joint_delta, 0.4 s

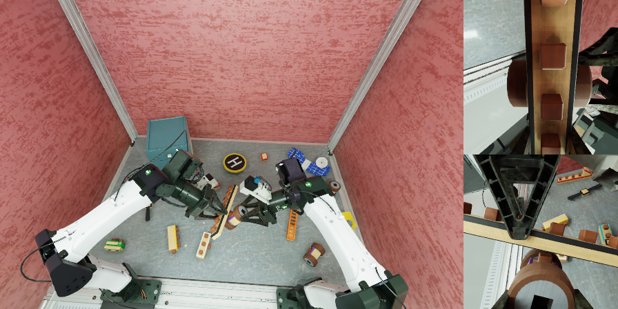R joints 21 77 78 -70 -58 -49, 195 -76 287, -14 85 -51, 97 0 -26, 51. L joints -40 84 87 -61 48 -59, 178 -3 300, -21 -79 -57, 20 -61 77, 31. Camera -78 -48 896, 63 3 -77, 6 -100 1

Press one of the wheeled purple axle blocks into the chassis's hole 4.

R503497499514509536458 L500500500500500500469
